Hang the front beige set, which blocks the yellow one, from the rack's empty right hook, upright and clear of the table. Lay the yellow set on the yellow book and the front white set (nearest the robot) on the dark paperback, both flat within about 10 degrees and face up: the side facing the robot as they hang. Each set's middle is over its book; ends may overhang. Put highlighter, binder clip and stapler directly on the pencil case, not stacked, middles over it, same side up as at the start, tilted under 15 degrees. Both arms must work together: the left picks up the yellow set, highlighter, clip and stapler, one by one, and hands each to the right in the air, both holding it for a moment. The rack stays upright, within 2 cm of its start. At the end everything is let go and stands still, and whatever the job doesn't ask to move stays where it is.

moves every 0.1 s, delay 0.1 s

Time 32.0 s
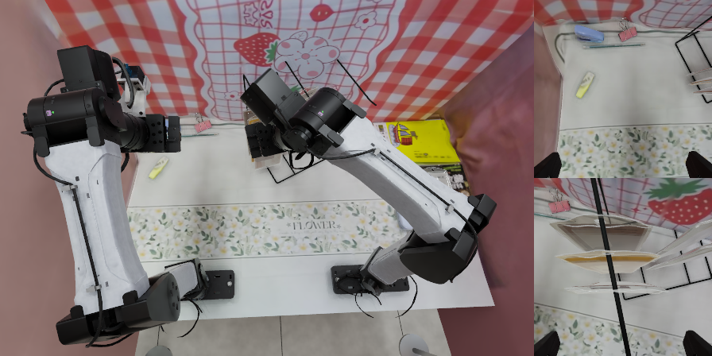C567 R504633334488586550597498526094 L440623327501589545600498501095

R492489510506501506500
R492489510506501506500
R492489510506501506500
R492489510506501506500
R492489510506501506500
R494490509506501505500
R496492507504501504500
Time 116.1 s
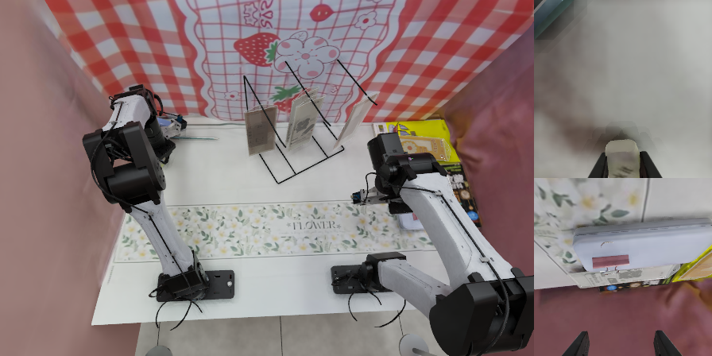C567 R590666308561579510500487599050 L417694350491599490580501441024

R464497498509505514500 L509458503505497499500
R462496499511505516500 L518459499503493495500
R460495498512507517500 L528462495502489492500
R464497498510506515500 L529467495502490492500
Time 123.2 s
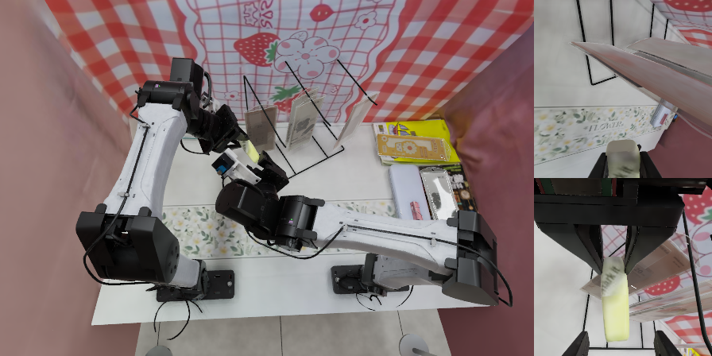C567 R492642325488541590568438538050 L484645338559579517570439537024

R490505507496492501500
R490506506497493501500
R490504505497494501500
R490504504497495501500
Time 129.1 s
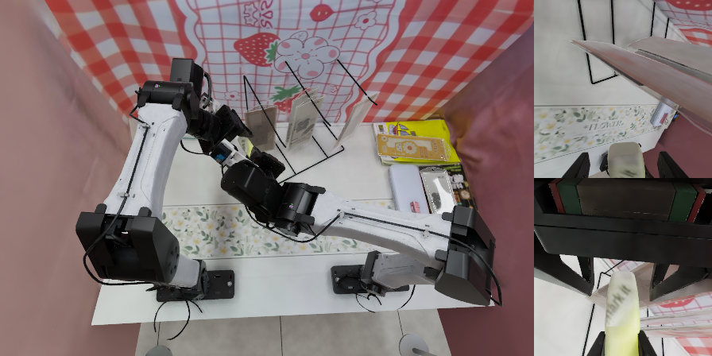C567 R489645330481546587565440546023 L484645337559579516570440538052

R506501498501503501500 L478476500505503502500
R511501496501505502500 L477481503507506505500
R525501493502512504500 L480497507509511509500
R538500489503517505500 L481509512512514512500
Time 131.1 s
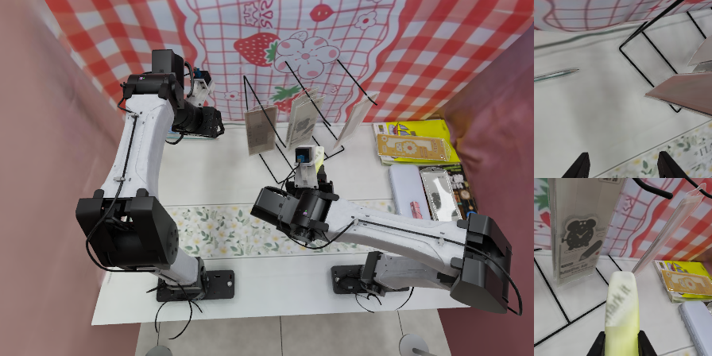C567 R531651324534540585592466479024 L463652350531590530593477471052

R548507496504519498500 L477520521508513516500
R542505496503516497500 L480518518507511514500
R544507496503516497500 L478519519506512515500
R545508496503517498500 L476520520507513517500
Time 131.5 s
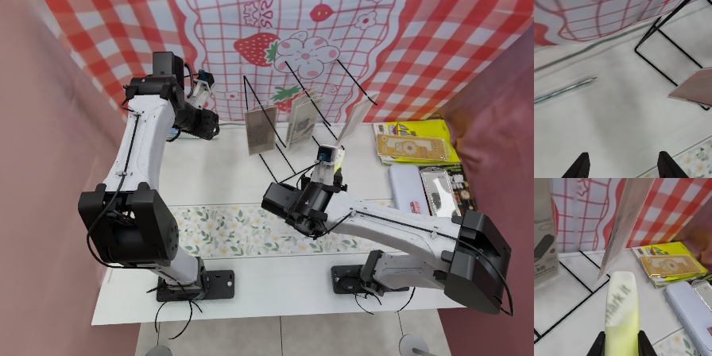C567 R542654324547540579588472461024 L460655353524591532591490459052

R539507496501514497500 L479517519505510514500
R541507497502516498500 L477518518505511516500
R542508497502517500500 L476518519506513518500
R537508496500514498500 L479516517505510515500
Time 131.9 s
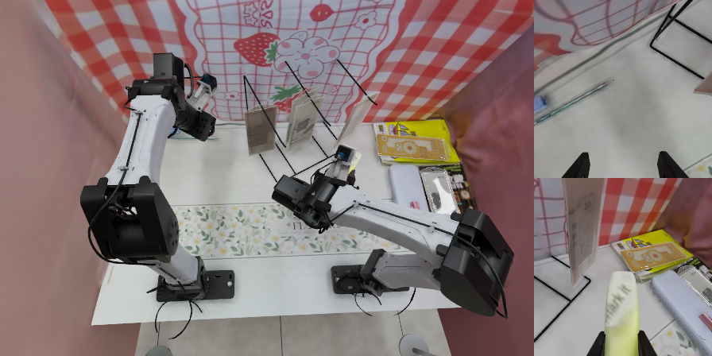C567 R552658325559540571581478445024 L455659357517592535586504449052

R538510498500515500500 L477517517505511516500
R538512499501515502500 L476518519505512517500
R533511498500513501500 L478516517504510515500
R535513499500514502500 L477517517503511516500
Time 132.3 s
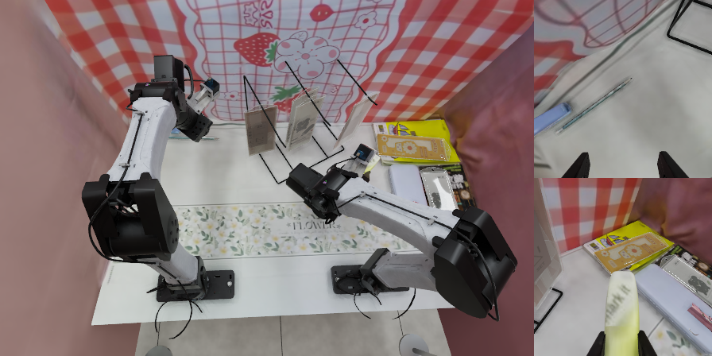C567 R564662326570540560570483430024 L451661359509592538577518439052

R534514501500514503500 L475517517503512518500
R530514500499512502500 L478516515502510516500
R532516501499513503500 L477516515502511517500
R532518503499514504500 L475516515502512518500
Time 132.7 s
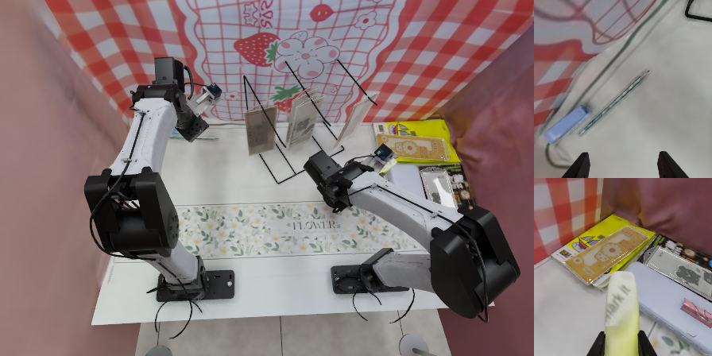C567 R574665328576542549557491419024 L447664362501592540566529431052

R529518501497512503500 L477515514502510516500
R531521502497512503500 L476516514501510517500
R531523503497513504500 L475515515501511518500
R528521503497511503500 L477514514501510516500
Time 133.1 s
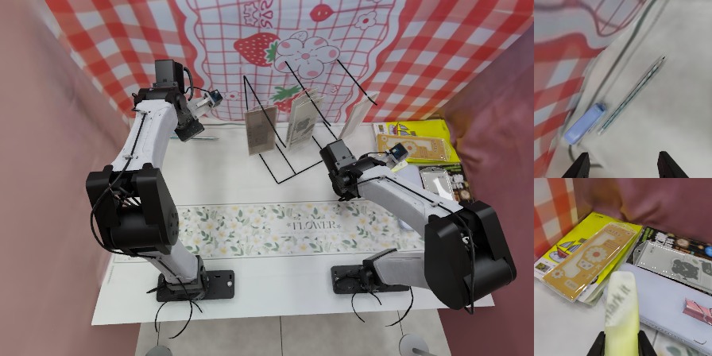C567 R584670330580546538544498410024 L443666364493591541553539425052

R529523504497512503500 L476515513500510518500
R528524507498512504500 L474515513500511519500
R523521506497509504500 L477514512499509517500
R521521506498507503500 L475514512499510518500
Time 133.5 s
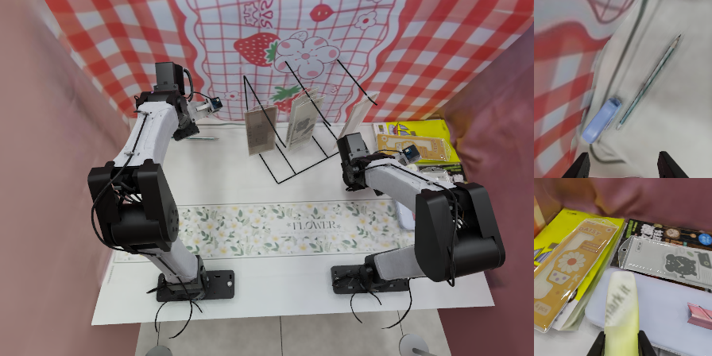C567 R594678332583549524529499404024 L438669366484589543538546419052

R518521508499504502500 L473514512498511520500
R517525507 L470515512497513523500
R517529503496500501500 L469516512496513525500
R512524500496498500500 L470517513496512524500
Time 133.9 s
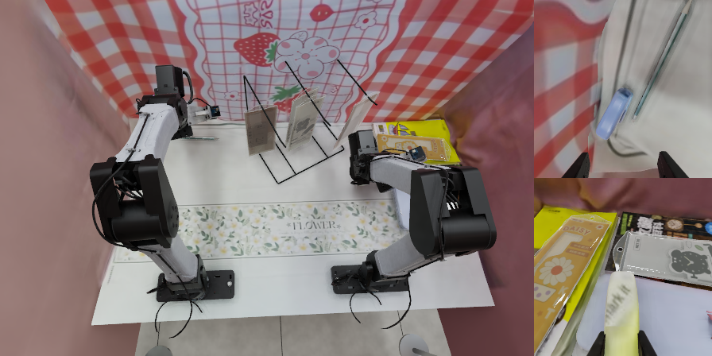C567 R600684335583551520522502402024 L433671368475586544519549415052

R508518499496498500500 L471518513496511522500
R504511499496498499500 L476515512498507516500
R502506497495498499500 L480516512499504511500
R502506494494498499500 L484516512500502507500
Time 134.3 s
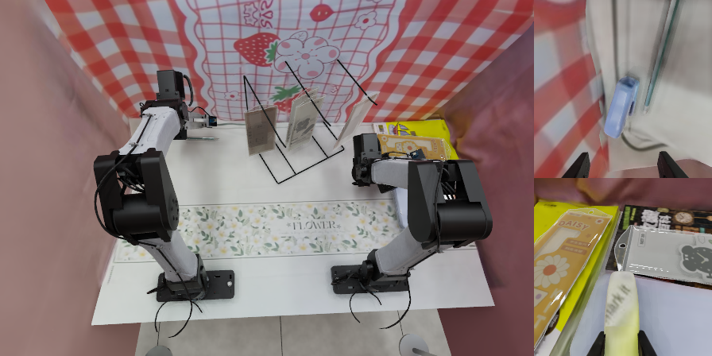C567 R603689336583551521522504403024 L428675370466583544500547412052

R502506491493499499500 L486517512500500505500
R502506491493499500500 L487518510499499504500
R502506490493500500500 L488517508499499504500
R502506490493500500500 L489513507500499503500
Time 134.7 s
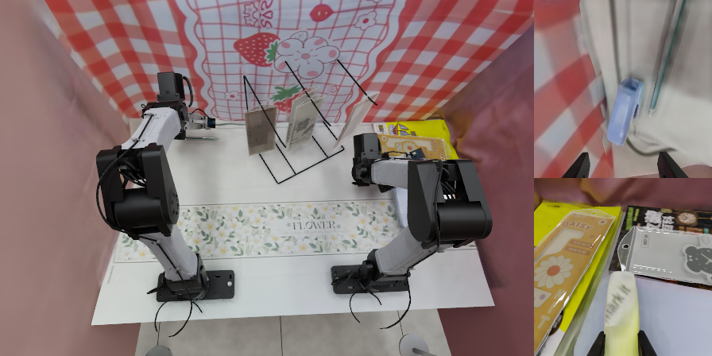C567 R603689337583551522523505403024 L426678372464582545496547412052

R501506490493499499500 L489512508500498503500
R501505490493499499500 L489513508500498502500
R501505490493499499500 L489515508500498502500
R501505491493500499500 L490512507
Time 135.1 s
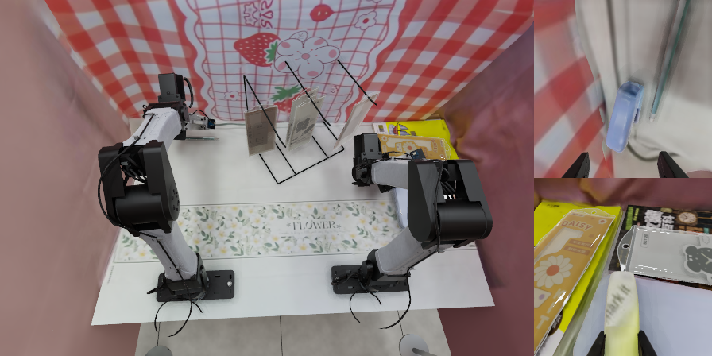C567 R603689337583551522523505403024 L426680373464582545496546412052

R501505491493500499500 L490508507501498502500
R501505491493500499500 L491507506
R501505491493500499500 L491507505
R501505491493500499500 L491507504
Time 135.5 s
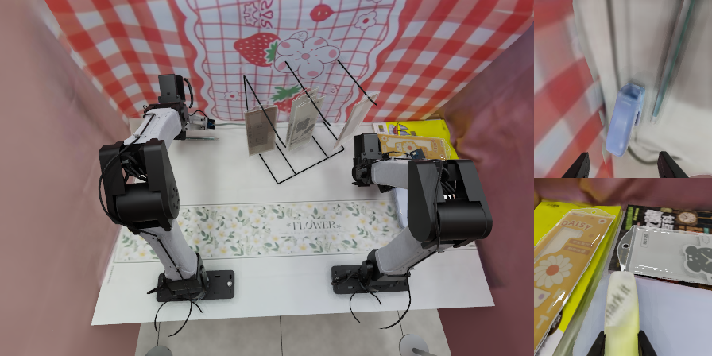C567 R603689337583551522523504403024 L426681374464581545496547412052

R501504492494500499500 L492508504
R501503492494500499500 L491508504
R501503492495499499500 L491508504
R501503492495500499500 L492508504
R501503493495500499500 L492508504
R501502493495500499500 L492508504
R501502493495500499500 L491508504
R501502493495500499500 L492508504
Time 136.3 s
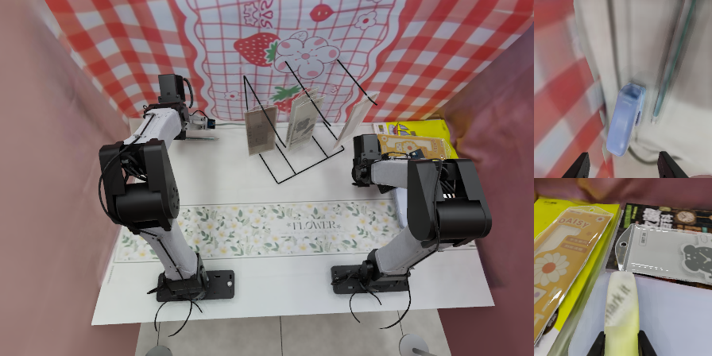C567 R603690336583552521523503403023 L425681374463581545495547412052

R501502493495500499500 L492506503
R501503493495500499500 L494503503
R501503493495500499500 L494502504
R501502494496500499500 L494502503
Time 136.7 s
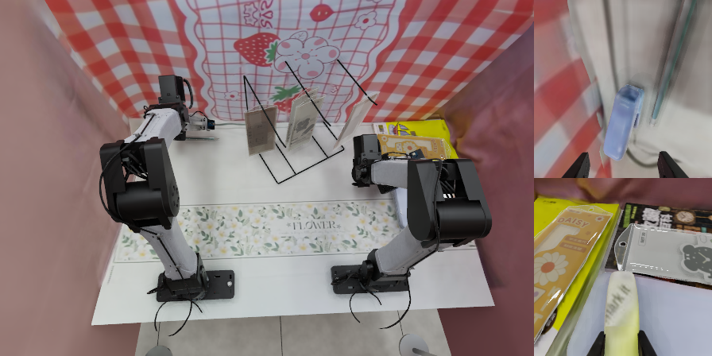C567 R603690336583552521523502403023 L425682374463582545496546412052

R501502494496500499500 L494503503
R501502494496500499500 L494503503
R501502494496500499500 L494503503
R501502495496500499500 L494503503
R501502495496500500500 L494503503
R501502495497500500500 L495502503
R501501496 L496501502
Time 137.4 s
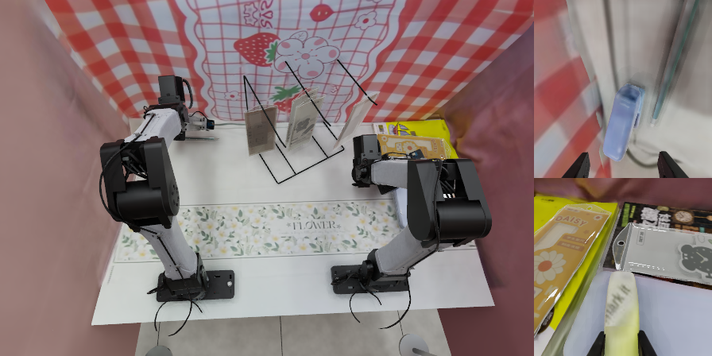C567 R603690335583552520523501403023 L424682374462581544496546412052

R501501497 L498498502
R501501497 L499497503
R501501497 L499497502
R501501497 L499497502
R501501497 L499498502
R501501497 L499498502
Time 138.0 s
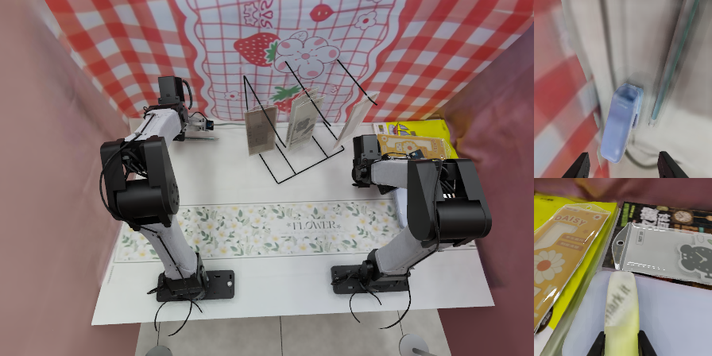C567 R603690335583552520523500403023 L424683374462581544496546411052

R501501497 L500497502
R500501498 L500498502
L500498502
L500498502
R500501499499499500529 L499501504501500500495
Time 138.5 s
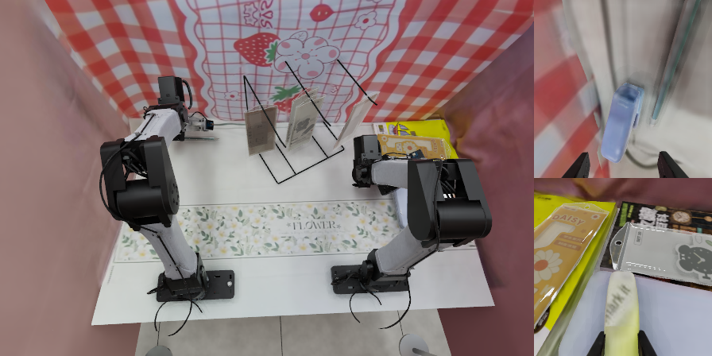C567 R603690335583552519523499403023 L424683374462581544496546411052

R500501499499499500529 L499504506500500500495
R500500499499500500518 L498510510500500500491
L496515513501500500494
R499499500 L495516515
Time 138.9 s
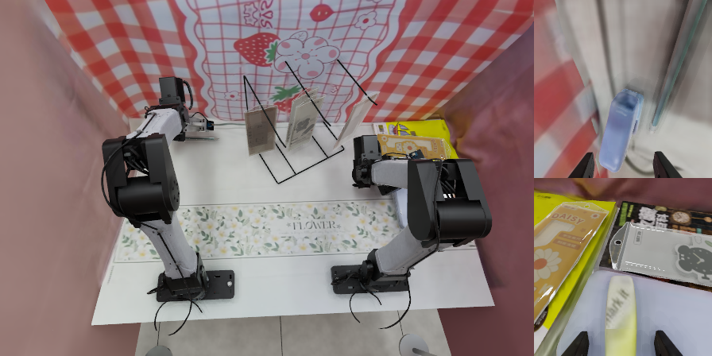C567 R603690335583552519524498403051 L423686376462582543496545411044

R499497500 L495515515
R494489500 L496509514
R490481500 L498503513
R491480501 L499499509
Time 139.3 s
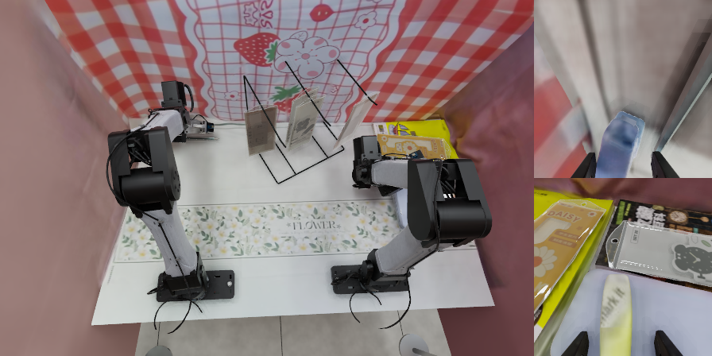C567 R603690333583553518523496403051 L422692378461582543497545411043

R490476502504500500500 L499497507
R491477501504501499500 L500497505
R491478500503501499500 L500497504
R492478501504501499500 L500497504
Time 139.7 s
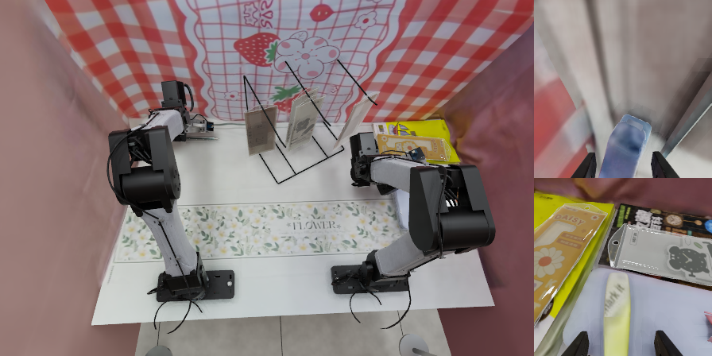C567 R600686333582554518524496403051 L422692379461581544496546411043

R494479500503501498500 L500497504
R495481500503501498500 L500497504
R496482501503501498500 L500498504
R496481501504501498500 L500498503
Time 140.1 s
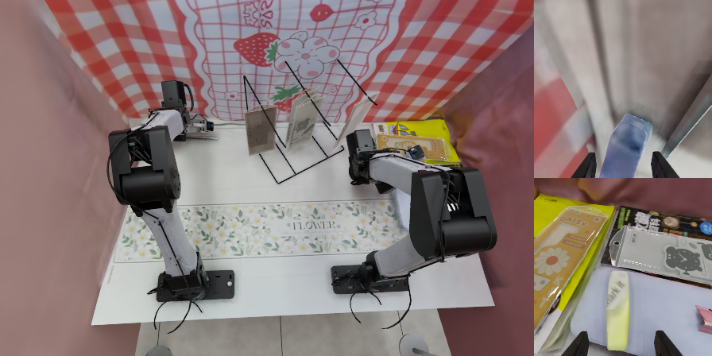C567 R598683333582554518524496403051 L422692379461581544496546411043

R496480502504501498500 L500498503
R496481502505500498500 L500499502
R497484503504500498500 L500499502
R499487502504501498500 L500499502
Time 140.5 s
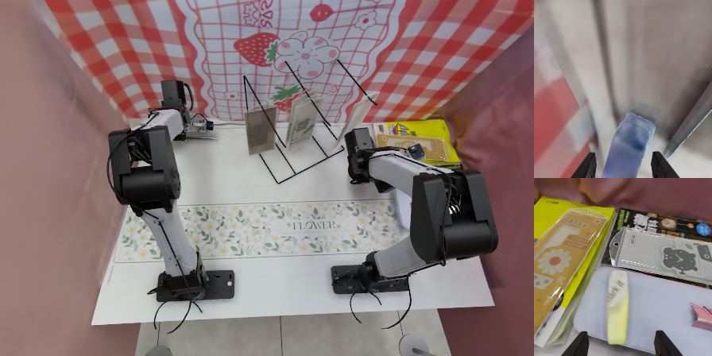C567 R597681332582554518524496403051 L421692380461581544496547412043

R500488503504501498500 L500499502
R500488504504500498500 L500499502
R499488504504500498500
R499488504504500498500
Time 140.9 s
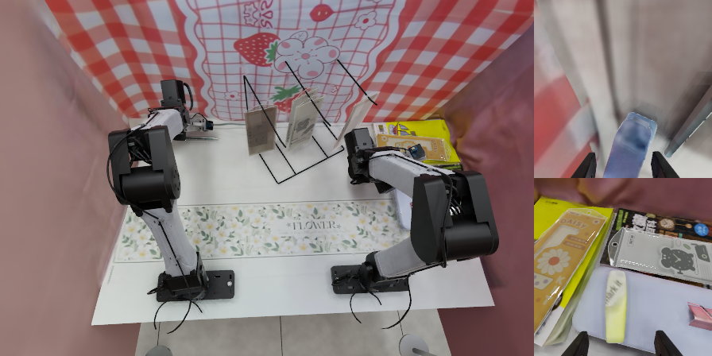C567 R597681332582555517523496403051 L421691380461581544496547412043

R499488504504500498500
R499488505504500498500
R499488505505500498500
R500489504504500498500
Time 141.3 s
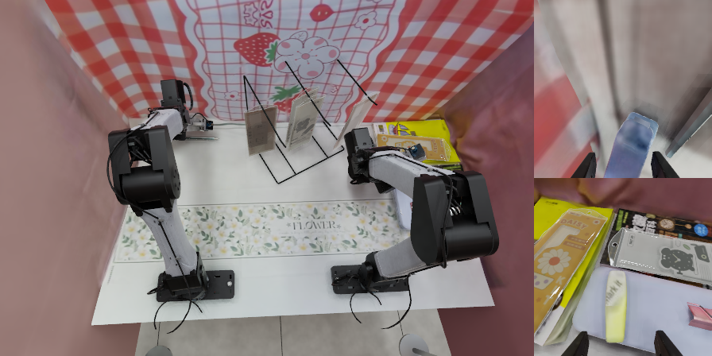C567 R597680332582554518523496403051 L421692380461581544496547412043

R500491503504500498500
R500492503503501498500
R500492503503501498500
R500493503503500498500
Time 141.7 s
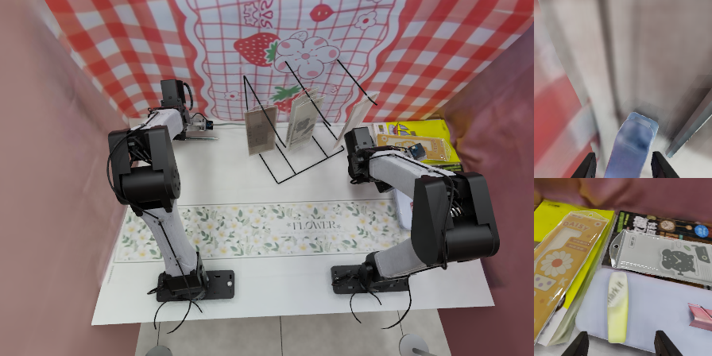C567 R597679332582554518523497403051 L421691380461581544496547412043

R500493503503500498500
R500494502503500498500
R500494503503500498500
R500494503502500498500
R500494503502500498500
R500494503502500498500
R500494502503500498500
R500494503502500498500
R500494502
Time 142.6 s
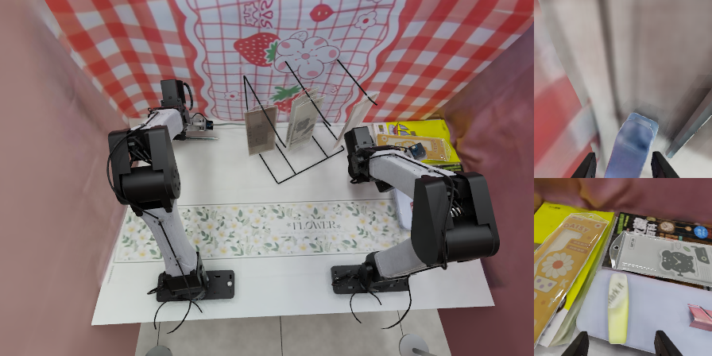C567 R597679332583554518523497403051 L421692380461581544496547412043

R500495502
R500495502
R500495502
R500495502
R500495502
R500496502
R500497502
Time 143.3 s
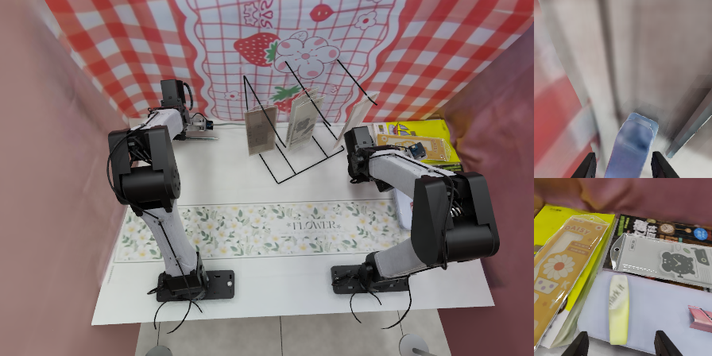C567 R597678333583553518523497403051 L421692380461581544496547412043

R500497501
R500498501
hold
L500500500500500500495
L501500500500500500495
L500500500500500500490
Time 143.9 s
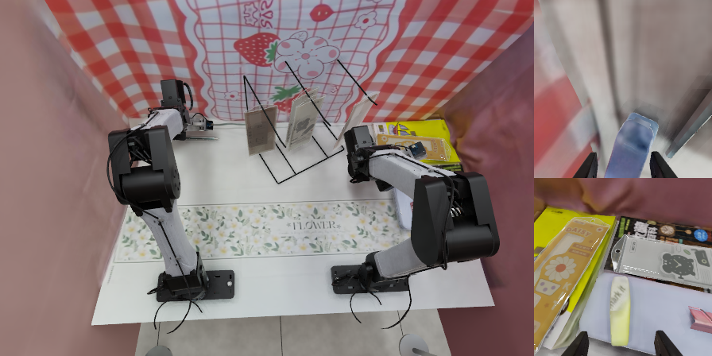C567 R597678333583552518523498403051 L421692380461581544496547412040

L500500500500500500490
L500500500500500500490
L500500499500500500490
L500501499499500500490
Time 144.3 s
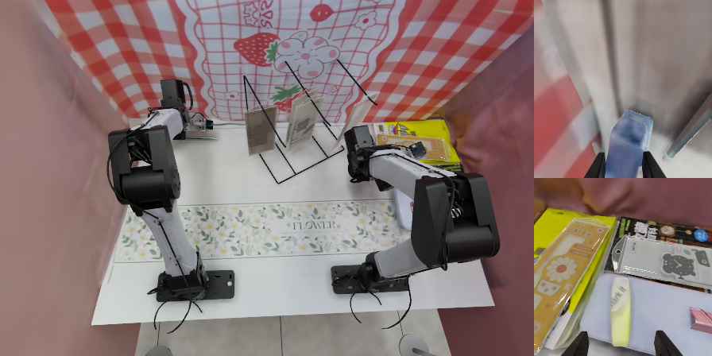C567 R597678333583552519523498403051 L421691381461581545496547412028

L501502498499500500490
L500502498499500500495
L500502498499500500495
L500501498499500500495
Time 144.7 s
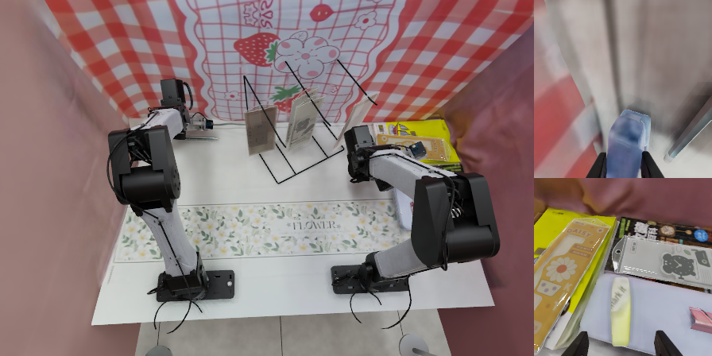C567 R597678333583552519523498403051 L421691381461580545496547412027

L500502498499500500505
L501502498
L500502498
L500502498
L500502498
L500501498
L500501498
L500502498
L501502498
L500502498
L500502498
L500502498
L500499498500500500500
L500496499
R496498499500497501500 L500489500502499501500
R493495498499495502500 L500482501504500501500
R484490496497489504500 L500474502505499501500
R477489492493484505500 L500466502507499501500
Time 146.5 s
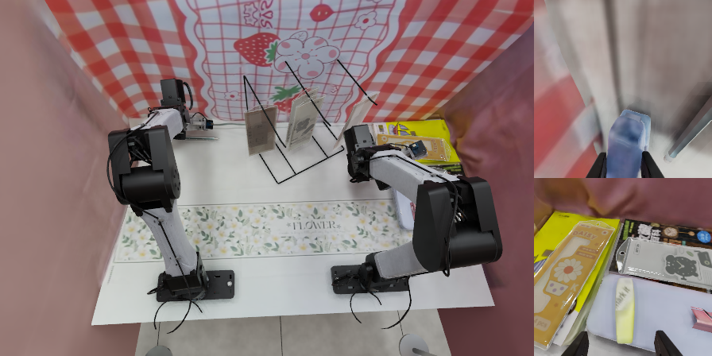C567 R595675334583552523525501403051 L421691381461580545496547412027

R471490487489479507500 L504457496508501502500
R469492485486477508500 L509450490509502504500
R471497485485478508500 L519453480509505506500
R473500485484479507500 L525464471507508508500
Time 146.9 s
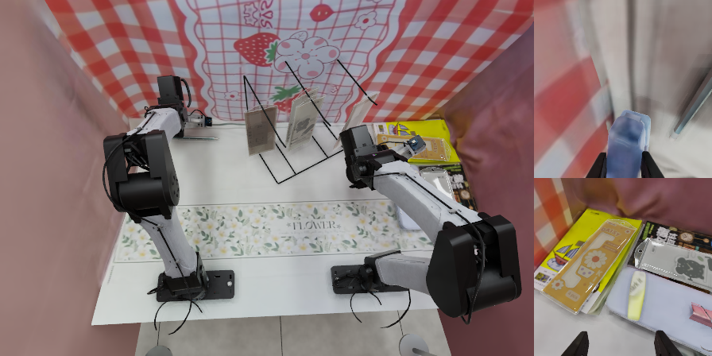C567 R587666333574555538543503410051 L422684379461578549495551414027

R475503487485481506500 L530473470505510510500
R476502488486482506500 L532475472506511511500
R476500491488482506500 L530473475507511512500
R476496493489482507500 L530471474508511513500
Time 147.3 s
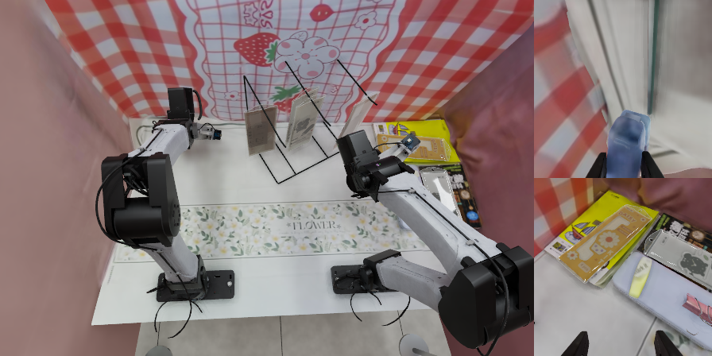C567 R580663329565562544559496419051 L431679368461575553482551416027

R480498495491486506500 L522473482508508511500
R480498495491486506500 L521475482508508511500
R478498494491485506500 L523476479508508511500
R475495494491483507500 L529478472507510512500
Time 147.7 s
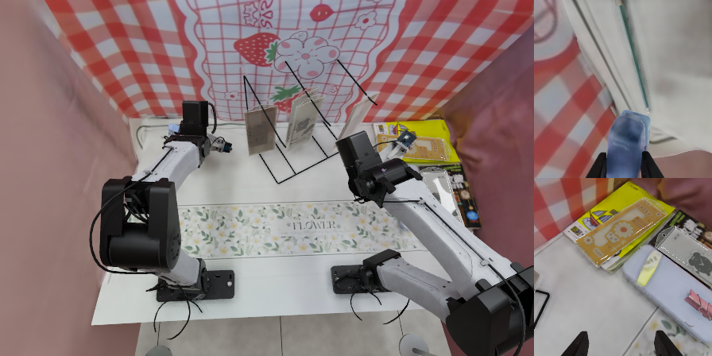C567 R575660327556567549569495428051 L440675361461570560468551420027

R479496496493486506500 L523478479507508509500
R479497495492486506500 L521477480508507509500
R478498494491485506500 L522479478508507510500
R475495494491483506500 L528481471507509511500
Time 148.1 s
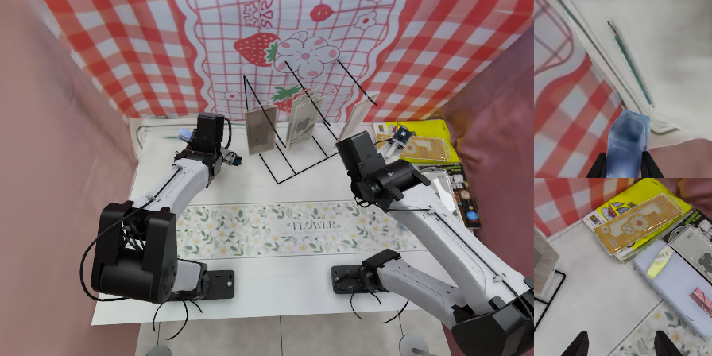C567 R570657326547571553578495437051 L449672354462565566455549426027

R479496495493486506500 L522482478506507509500
R478496495493486506500 L520482478506507508500
R477496494492485506500 L521484475505507509500
R473493494492483506500 L527486467505509511500
